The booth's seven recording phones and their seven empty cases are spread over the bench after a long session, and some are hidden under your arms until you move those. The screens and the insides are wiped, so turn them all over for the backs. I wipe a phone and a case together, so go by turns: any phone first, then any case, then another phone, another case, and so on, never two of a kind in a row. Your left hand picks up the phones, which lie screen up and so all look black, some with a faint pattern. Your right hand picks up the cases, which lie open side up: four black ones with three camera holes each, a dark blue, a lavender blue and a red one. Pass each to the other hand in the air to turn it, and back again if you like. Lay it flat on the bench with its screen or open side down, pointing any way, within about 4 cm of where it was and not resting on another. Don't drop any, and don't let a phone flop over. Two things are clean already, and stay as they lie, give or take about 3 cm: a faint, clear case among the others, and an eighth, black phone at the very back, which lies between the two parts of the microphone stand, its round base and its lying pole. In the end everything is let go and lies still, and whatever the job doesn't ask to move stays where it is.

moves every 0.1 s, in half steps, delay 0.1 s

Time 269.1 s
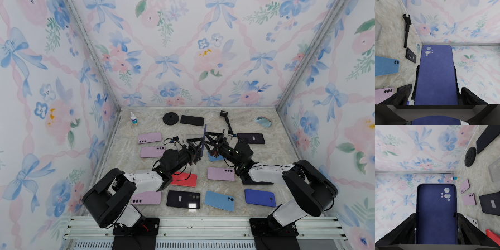C551 R521664367424500565498600499071 L522668361577499564499400500092

hold
hold
L500500500498500498460
L500498500498500498460
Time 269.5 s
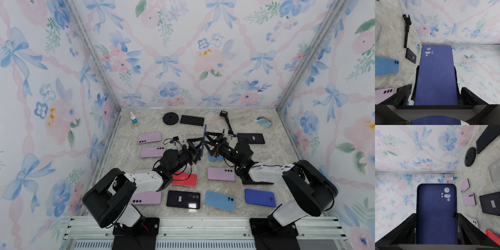C551 R521664367424500565498600499071 L522668361577499564498400500082

L500500500500500500460
L500500500500500500460
L500500500498500500460
L500500500500500500460
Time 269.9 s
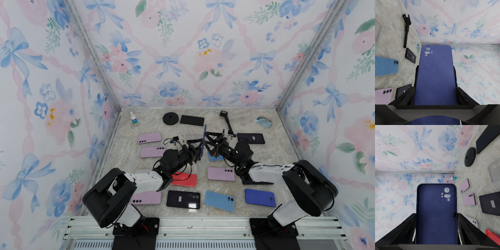C551 R521664367424500565499600499071 L522667361577499564498400500071

R500498498500500500521
R502498498500500500521
R507498493500500500519
R510498488
